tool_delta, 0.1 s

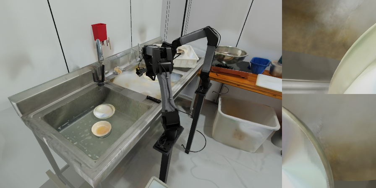R 187 534 1164, -37 92 -10, 73 36 57, 4. L 94 528 1016, 26 95 20, 17 -25 95, 6. Camera 707, 0 55 84, 100 0 0

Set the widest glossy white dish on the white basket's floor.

R502503499498500502496 L498506499497499502494
